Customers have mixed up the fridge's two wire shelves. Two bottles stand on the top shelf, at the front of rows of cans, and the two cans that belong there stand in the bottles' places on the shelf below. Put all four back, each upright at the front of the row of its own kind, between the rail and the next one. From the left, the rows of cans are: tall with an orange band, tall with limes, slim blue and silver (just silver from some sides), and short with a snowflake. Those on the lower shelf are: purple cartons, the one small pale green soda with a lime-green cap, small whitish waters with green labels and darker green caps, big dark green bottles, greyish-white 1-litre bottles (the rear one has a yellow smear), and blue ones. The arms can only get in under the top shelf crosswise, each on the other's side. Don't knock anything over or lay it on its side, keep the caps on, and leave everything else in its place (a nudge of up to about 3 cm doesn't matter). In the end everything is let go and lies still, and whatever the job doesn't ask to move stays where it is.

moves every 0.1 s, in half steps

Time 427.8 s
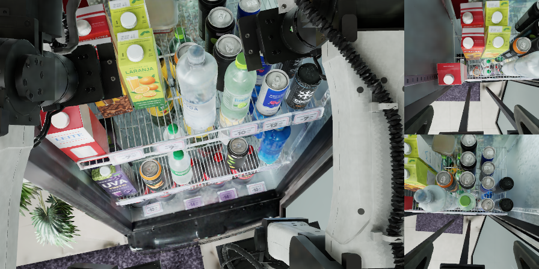C569 R533617334488588545598502522094 L457617316488589544597503522094

R488500513512498504495 L498482500510502503500
R474498527523498507495 L496464499522504505500
R458508529533494512500 L493438491535506507500
R446506525542494515500 L490414483549506508500
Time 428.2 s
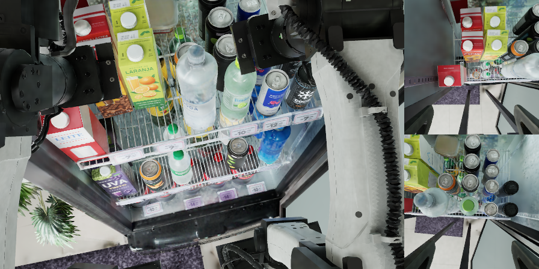C569 R530621336487587547597502524090 L457615316488587547598502522094

R441510521548494518500 L489394472557506509500
R437512520550492518500 L489390472559506510500
R455498524542496515500 L490418485543502510500
R457502525542498515500 L487428488539502509500
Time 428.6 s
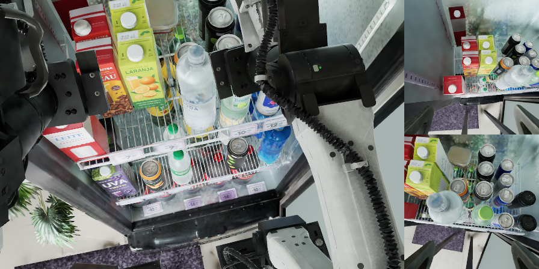C569 R521629335478577559595504530090 L456601310489571570598498519094

R457510525544500516500 L485430488537500507500
R454530510540500515500 L486434484535500507500
R463522509536502515500 L488436480534500504500
R472500517535504512500 L490448485528500504500
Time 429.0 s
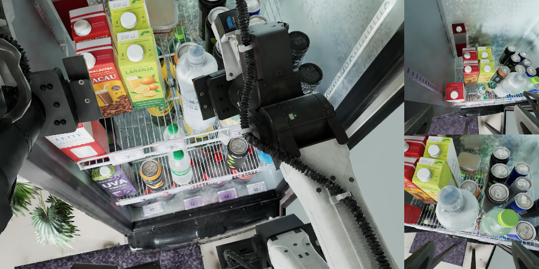C569 R513640333472570566594505535090 L455594307488561578598497518094

R482492518531506510500 L495466495518500502500
R486490514525506509500 L498478502512500504500
R493492511519506507500 L498484504508500503500
R495492509515504506500 L499484504508500501500
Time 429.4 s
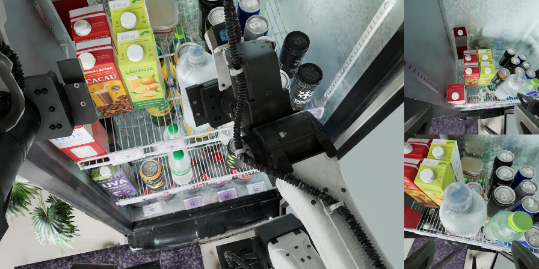C569 R510643333470565569593505535090 L455593306487560579598496518094

R495490507515504506500 L498486504508500501500
R497490506513504506500 L499486504506500501500
R498490502510502503500 L499486504506500501500
R502490502506502503500 L500486502506500501500
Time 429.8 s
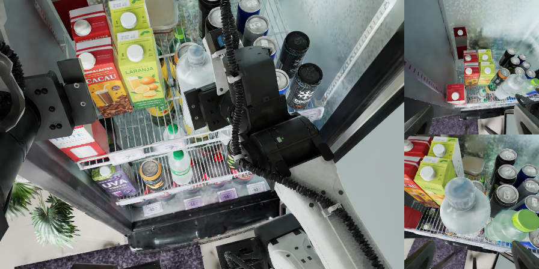C569 R510645332469565570593506536090 L455593306487560579598496518094

R502494498504500501500 L500484500508500501500
R502494498 L500484502508500501500
R502494498 L499486504506500501500
R502494498 L498488502506500501500
R502494498 L498490502
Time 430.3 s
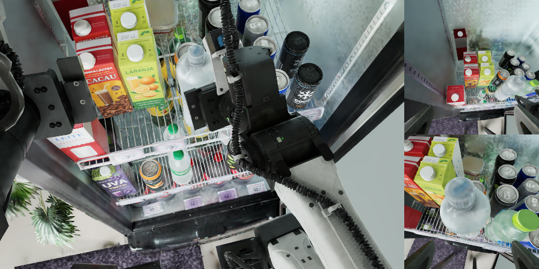C569 R510645332469565570593506536090 L455592306488559580598496518094

R502494498 L500490500
R502494498 L500494498
R502494500 L500496498
R502494500 L498496498
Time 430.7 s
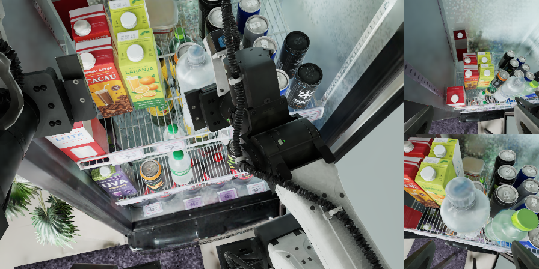C569 R510644332469564570593506536090 L455592307488558581598496518094

R500496502 L500496498
L501496496
L501496496
L500496498
hold
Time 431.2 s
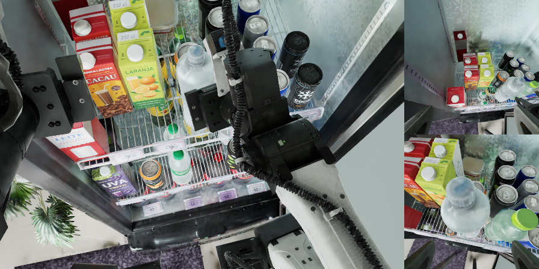C569 R510644332469564570593506536090 L455591306488557581598496518094

R500496502
hold
hold
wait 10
R502492516512512502500
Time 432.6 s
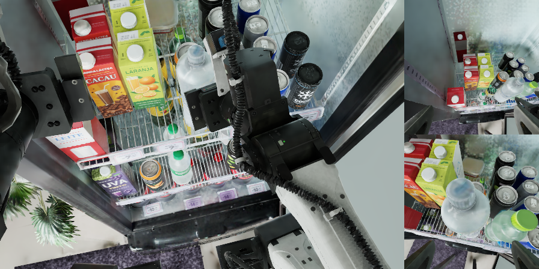C569 R510644332469563571593505536090 L455591306488557581598496518094

R506484535524526505500
R498492544531536508500
R494500548537544511500
R491506539535542512500
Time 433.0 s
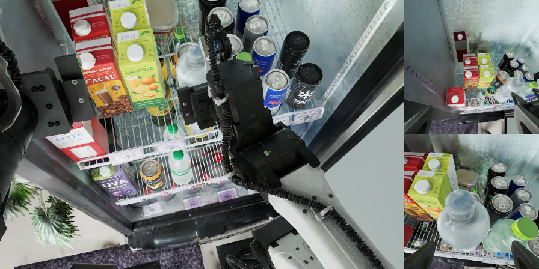C569 R508645336477553581596501527090 L455591306488557581598496518094

R494508533532540514500
R498506528530538514500
R497504522530534514500
R500504516528532514500
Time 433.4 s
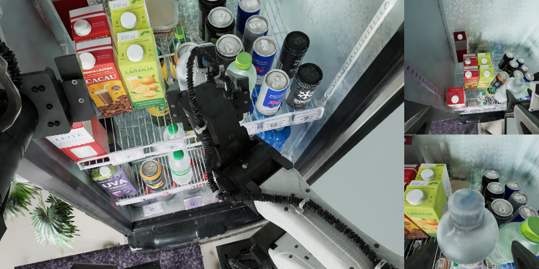C569 R505648338485541590599501515090 L455591306488557581598496518094

R501502510528530514500
R503500504528528514500
R504498499530526514500
R499502496527518513500
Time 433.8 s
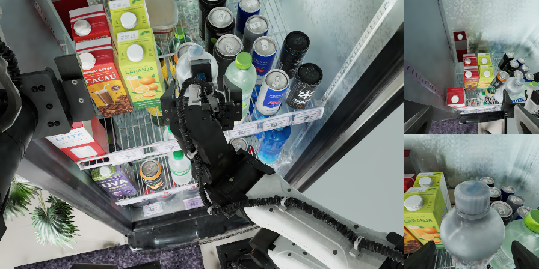C569 R503650337492528596600503508090 L455591306488557581598496518094

R493504493525510511500
R489508509517498508500
R485514522510488503500
R485512538506484501500
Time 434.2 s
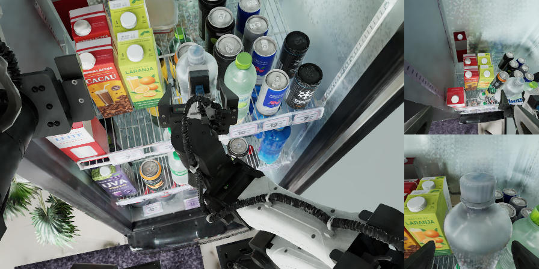C569 R502652338491521597600505508090 L455591306488557581598496518094

R482512544502482498500
R482510534500482498500
R482508528500484500500
R487504527500488500500
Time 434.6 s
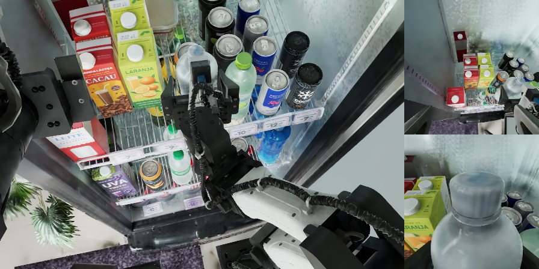C569 R502654343487521597599504512090 L455591306488557581598496518094

R490506527498492500500
R491506525
R489500521
R492500515500498500500
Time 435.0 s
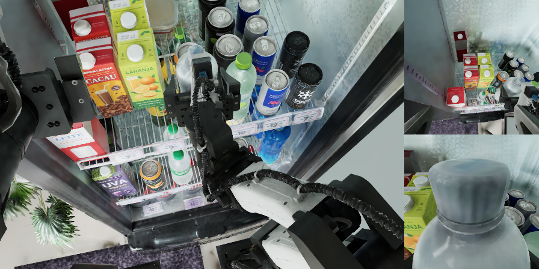C569 R503656345486522596599503514090 L455591306488557581598496518094

R495500509498502500500
R499504506
R499504506496502499500
R499504506
R497504506
R497504506
R497504506
R499504506
R499506506
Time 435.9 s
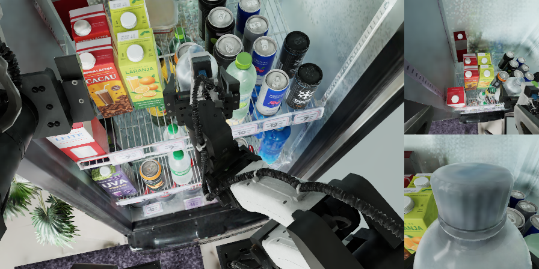C569 R502656346486522597599503514090 L455591306488557581598496518094

R499508504
R502510502
R502508500
hold
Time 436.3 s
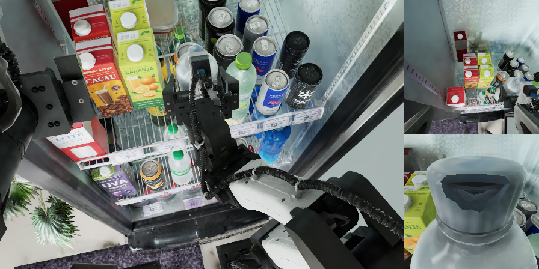C569 R502657346487524596599502513090 L455591306488557581598496518094

hold
hold
hold
hold
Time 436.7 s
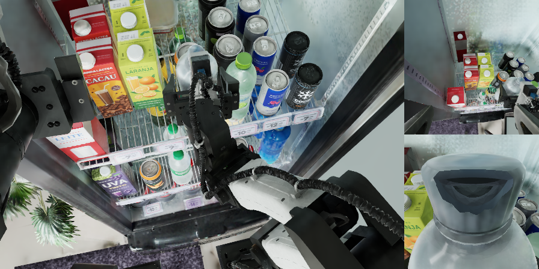C569 R503657346487524596599503513090 L455591306488557581598496518094

R500498500502500500460
R500498500502500500460
R502498500502502500460
R500498500502502500460
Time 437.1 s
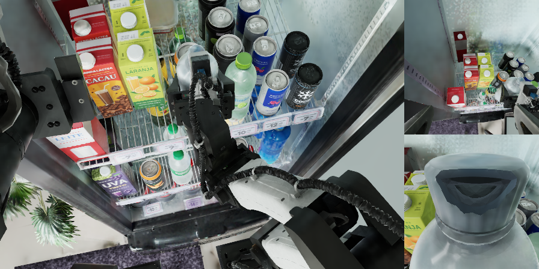C569 R502657346487524596599503513073 L455591306488557581598496518094

R500498500502502500460
R499460508513502510490
R496424516526504519490
R494424515526502519490
R494426513526502519490
R494426513524502519490
R494426513524502519490
R494426513524502519490
R494426513524502519490
R494426513524502519490
R494428513524502519490
R495432509518502514490
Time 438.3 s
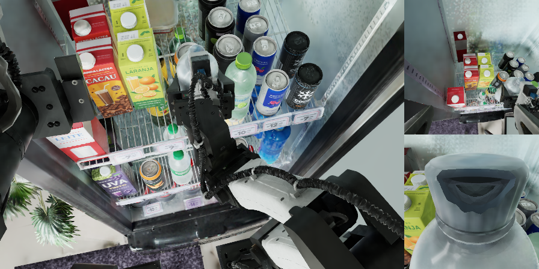C569 R502657346487524596599503512073 L455591306488557581598496518094

R495438505513500510490
R495440505513500510490
R495440505515500510490
R493440507519500512490
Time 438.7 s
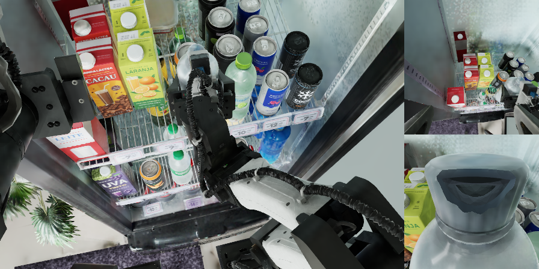C569 R503657346488527596599501512073 L455591306488557581598496518094

R493438509518500514490
R493438507518500514490
R493438507520500515490
R493442509518500514490
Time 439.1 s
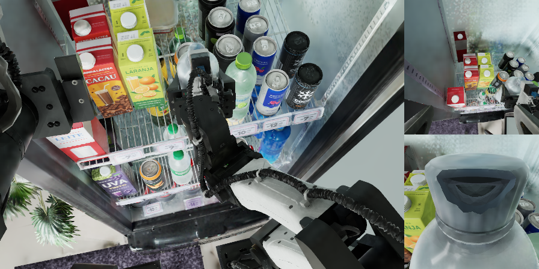C569 R503655346488526596599502512073 L455591306488557581598496518094

R493448509517500512490
R493458507515500510490
R495468505513500510490
R498476504511500507490
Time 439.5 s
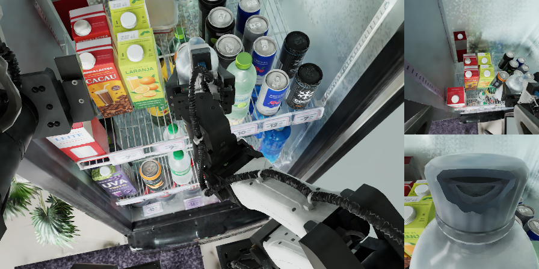C569 R502652346487522597599504512073 L455591306488557581598496518094

R496480501509498505490
R496482501507498505490
R496482501507498505490
R498480500502498498490
R501476496495496491490
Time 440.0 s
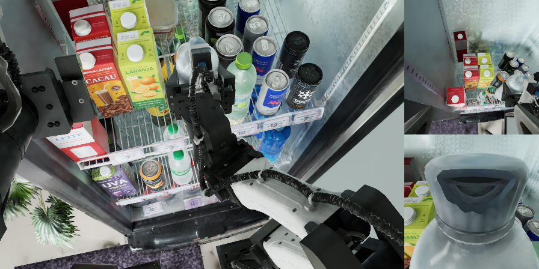C569 R502651346487522597599504512073 L455591306488557581598496518094

R493458491495494495490
R483446488496494499490
R456444478499484504490
R433452469499476508490
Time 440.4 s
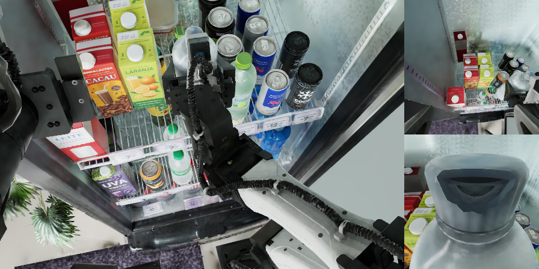C569 R500642344484521596599505515073 L455591306488557581598496518094

R417464467503470508490
R413470473505468509490
R410466478509468509490
R429468489509474507490
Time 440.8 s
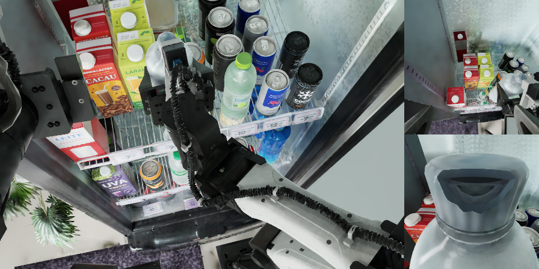C569 R489638339471520594596506529073 L455591306488557581598496518094

R416466491511472509490
R404468492515468510490
R392470490517464510490
R396484491517466512490
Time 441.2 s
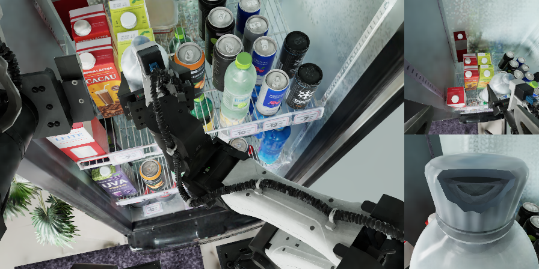C569 R478638338460518590592506540073 L455591306488557581598496518094

R408494492516470514490
R440516498515480512490
R464536499511486511490
R482556496507490505490
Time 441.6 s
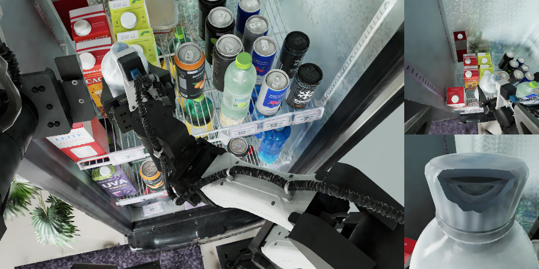C569 R470642338454514587589508546073 L455591306488557581598496518094

R491576489502490498490
R500592484492492487490
R508598483484492480490
R506570485488492484490
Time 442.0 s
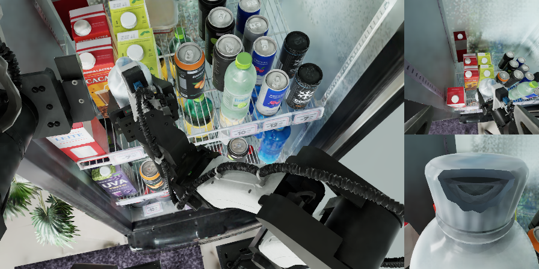C569 R471652338454519587589505546073 L455591306488557581598496518094

R508578483484494482490
R510594481481494477490
R515606480477494473490
R515600480477494475490
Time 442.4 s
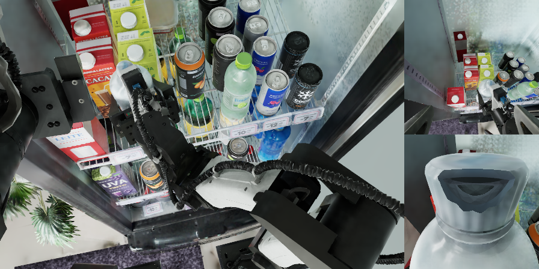C569 R471656338455524586589502546073 L455591306488557581598496518094

R513584479480494479490
R510572481484494482490
R512572481484494482490
R510572481484494482490
R510572481484494482490
R512572481484494482490
R512570481484494482490
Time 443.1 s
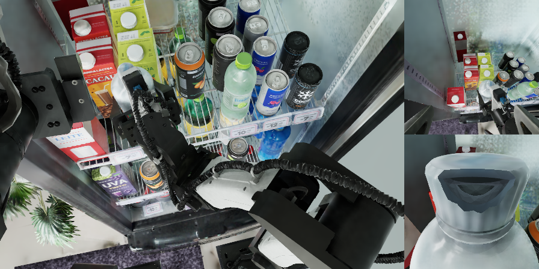C569 R472657337455524586589502546073 L455591306488557581598496518094

R512568483484496482490
R510568485484496482490
R503534492491496491490
R496498499496498499490
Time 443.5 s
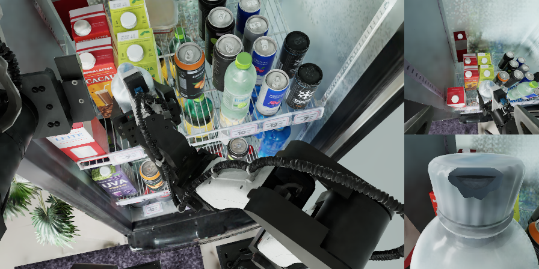C569 R472657337455522586589502546073 L455591306488557581598496518094

R496500498496498499521
R496502498496498499521
R496502498496498499519
R500508498495500495500
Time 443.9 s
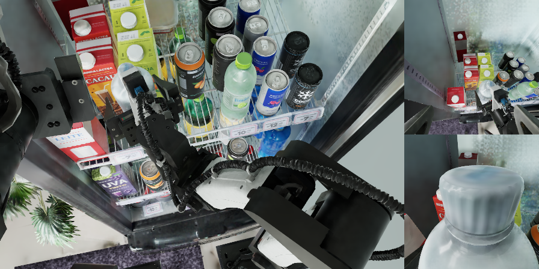C569 R471656337453520586588504547093 L455591306488557581598496518094

R504512499493500493500
R504514499493502493500
R504514501493502493500
R504514501493502493500
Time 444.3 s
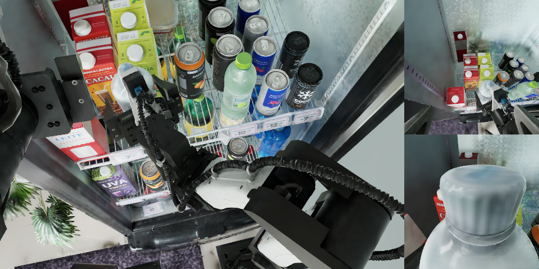C569 R471656337453520586588504547093 L455591306488557581598496518094

R504512501493502493500
R504508501495502493500
R504506499
R504506499
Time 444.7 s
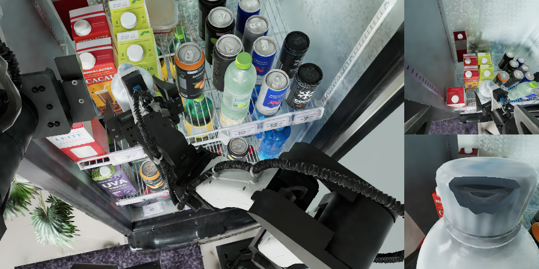C569 R471657337453524585588503547093 L455591306488557581598496518094

R502504500
hold
hold
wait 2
R516504484498504498500
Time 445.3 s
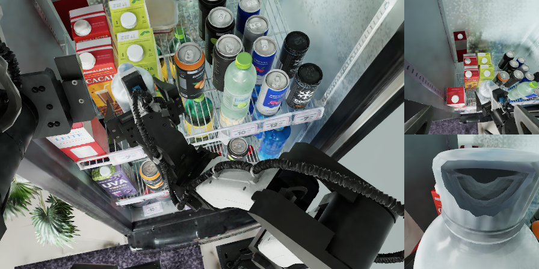C569 R471657337454525585588503547093 L455591306488557581598496518094

R532512468495508493500
R545518447493508493500
R555534432489508491500
R550566428484504486488
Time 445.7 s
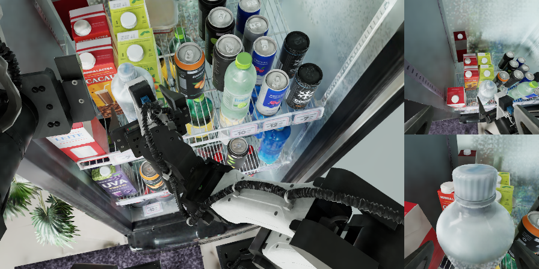C569 R475654330454524586589505546090 L455591306488557581598496518094

R541586429480502483488
R532592440480502481493
R523598446478500479500
R516598452478498479500
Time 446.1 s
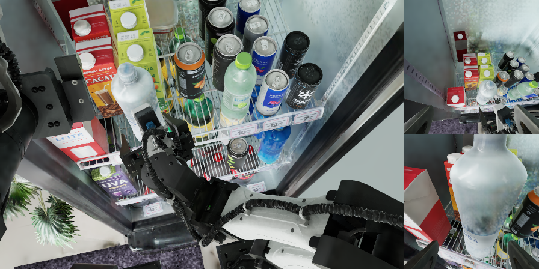C569 R476664320453533582587504548082 L455591306488557581598496518094

R510606451479494477500
R515596464481496477500
R509594461482492480500
R499588458482488484500
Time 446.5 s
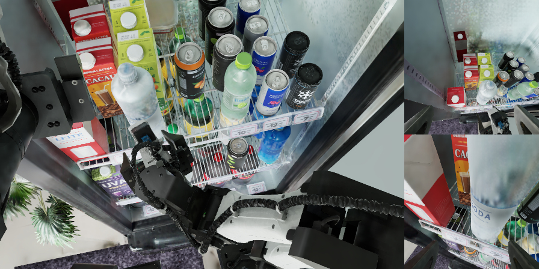C569 R475674315453544577586502552082 L455591306488557581598496518094

R490596448480482481500
R490598448480480481500
R488596450480480483500
R490594452482480484500
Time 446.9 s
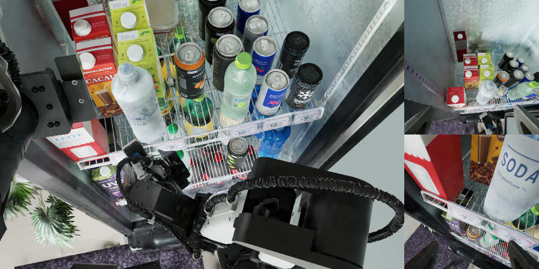C569 R473689308452556568581497559082 L455591306488557581598496518094

R490592454484478482500
R487590458486476482500
R484576464488478484500
R484576470490478483500
